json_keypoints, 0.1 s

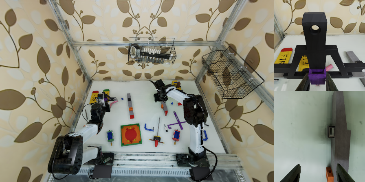R 445 -132 65, 33 4 -94, 16 -99 2, 55. L 365 296 162, 96 -1 -29, 0 -100 0, 24. Camera -124 31 871, 64 3 -77, 2 -100 -2
{"right": {"points": [405.8, -136.0, 178.4, 439.0, -94.3, 64.4, 451.0, -168.8, 65.7]}, "left": {"points": [250.6, 296.7, 197.5, 365.2, 274.2, 162.3, 365.4, 318.0, 162.2]}}

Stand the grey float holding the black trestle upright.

{"right": {"points": [414.1, -164.5, 198.0, 446.4, -118.8, 85.3, 461.1, -193.0, 84.8]}, "left": {"points": [250.5, 296.7, 197.4, 365.1, 286.1, 162.1, 365.2, 306.1, 162.0]}}
